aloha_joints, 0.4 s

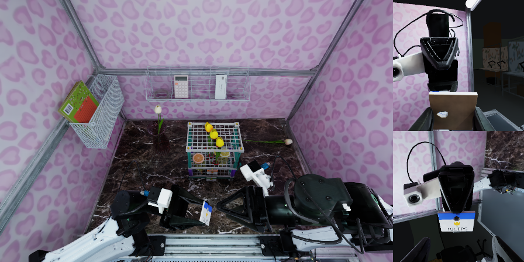R joints 87 65 101 -58 2 90, 26 -8 462, 9 92 -39, -3 -39 -92, 67. L joints -57 39 37 34 46 -18, 27 51 444, -27 -89 38, -96 25 -9, 41. Camera -81 59 886, 63 1 -77, 0 -100 -1
[-0.989, 0.680, 0.645, 0.594, 0.796, -0.311, 0.44, 1.514, 1.136, 1.755, -1.009, 0.038, 1.572, 0.72]

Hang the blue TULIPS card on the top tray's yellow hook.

[-0.992, 0.680, 0.645, 0.597, 0.796, -0.308, 0.39, 1.514, 1.164, 1.744, -0.954, 0.043, 1.564, 0.73]
